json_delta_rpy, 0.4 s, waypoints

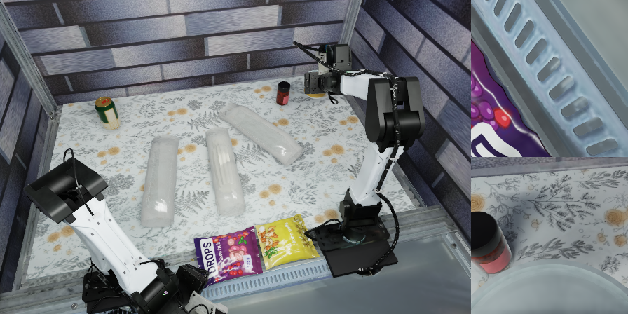R 472 -360 171, 78 -9 -61, -11 -99 0, 74. L -51 122 33, 44 -50 -75, -49 57 -66, 50. Camera -355 103 851, 63 -14 -76, -21 -98 0

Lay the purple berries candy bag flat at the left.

{"right": {"position": {"x": -0.9, "y": 0.2, "z": -1.3}, "rotation": {"roll": -0.1, "pitch": 0.3, "yaw": 0.0}, "grip": 0.64}, "left": {"position": {"x": -0.6, "y": -0.6, "z": -10.4}}}
